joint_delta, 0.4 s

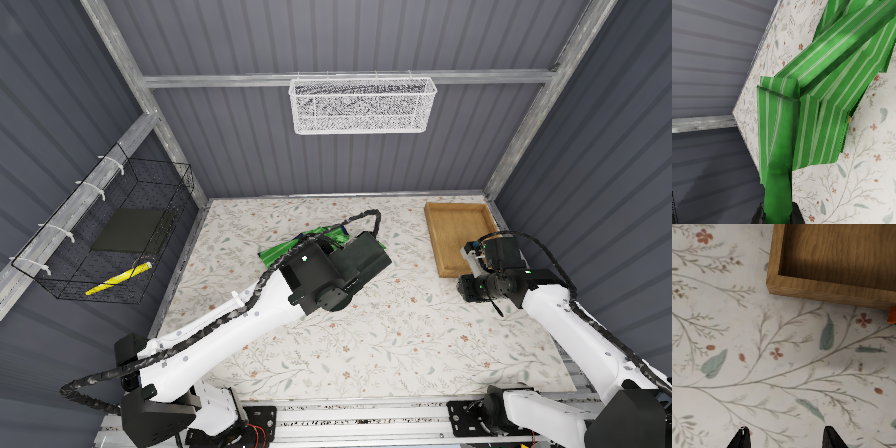R joints 1 71 49 -43 -1 -4, 283 -298 103, 42 3 -91, 8 -100 0, 37. L joints -59 90 97 -75 -51 9, 277 97 299, 78 19 -59, -46 -45 -77, 12. Camera -54 60 794, 64 -1 -77, -2 -100 -1

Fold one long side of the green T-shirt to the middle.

R500500500500500500501 L440531440459561382488
